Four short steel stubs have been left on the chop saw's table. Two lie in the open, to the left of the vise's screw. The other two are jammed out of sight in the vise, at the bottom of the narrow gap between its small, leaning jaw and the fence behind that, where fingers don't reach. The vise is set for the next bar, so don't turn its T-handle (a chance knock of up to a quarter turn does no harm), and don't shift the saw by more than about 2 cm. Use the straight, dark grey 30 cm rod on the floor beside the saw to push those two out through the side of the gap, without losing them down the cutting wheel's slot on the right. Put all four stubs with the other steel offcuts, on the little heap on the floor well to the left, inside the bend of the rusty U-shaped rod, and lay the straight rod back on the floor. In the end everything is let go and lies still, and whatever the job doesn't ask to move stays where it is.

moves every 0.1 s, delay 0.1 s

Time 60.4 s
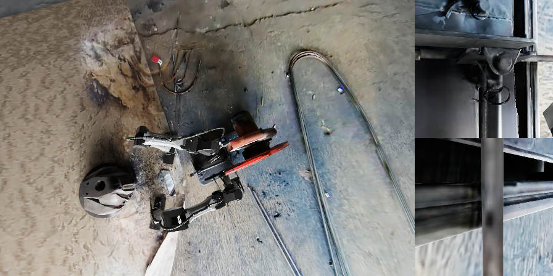C578 R552779245552564557561426527010 L519750278556582487536462415061

hold
hold
R501498501
R501498501
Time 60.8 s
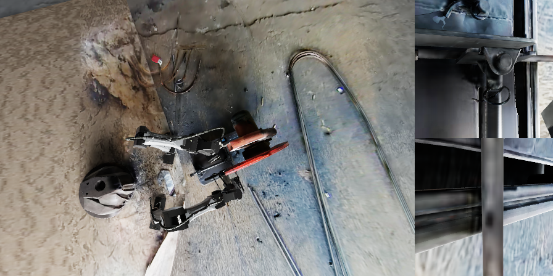C578 R552779246552564557561426527010 L519750278556582487536462415061

R501498501
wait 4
R504499491
R507499483
R512499472
R516499463
R518499457
R518500459501498500490
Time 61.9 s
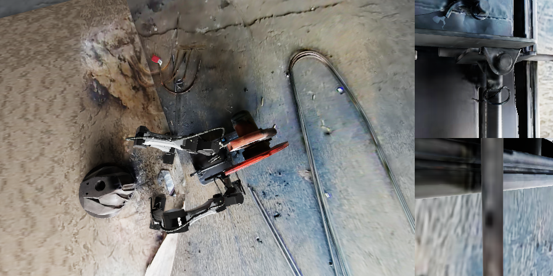C578 R555777239554563556561425526010 L519750278556582487536462415061

R516505462 L498506505505500502500
R516509462 L496513510509500503500
R516514461500498503491 L494521517515500505500
R516519459500498505491 L491528522520500507500
